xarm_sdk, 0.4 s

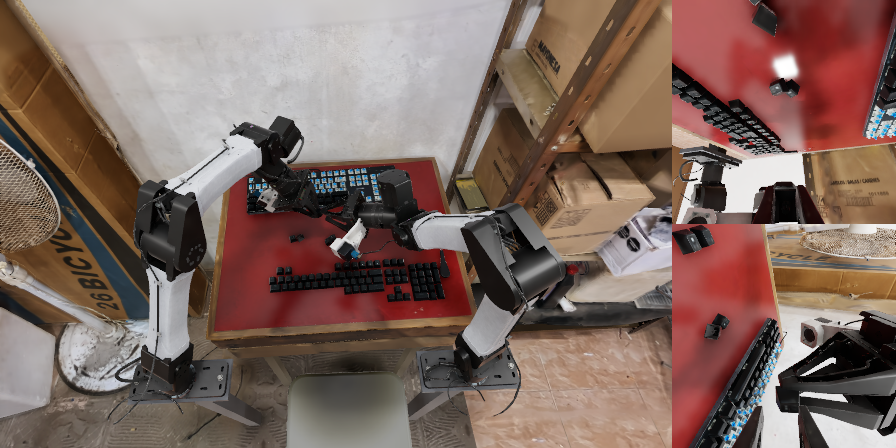R 333 -20 130, 31 89 -35, 11 33 94, 26. L 344 14 128, -17 -53 -83, 95 -31 0, 16. Camera -164 -28 853, 54 -1 -84, -4 -100 -1
right.set_servo_cartesian([333.0, -19.9, 129.7, 110.2, 0.5, 161.0])
right.set_gripper_position(231)
left.set_servo_cartesian([344.4, 13.9, 127.9, 179.7, 34.1, 71.9])
left.set_gripper_position(140)

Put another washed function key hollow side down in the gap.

right.set_servo_cartesian([335.6, -11.3, 129.7, 110.1, 1.0, 161.5])
right.set_gripper_position(233)
left.set_servo_cartesian([344.5, 13.9, 125.4, 180.1, 33.9, 72.0])
left.set_gripper_position(111)
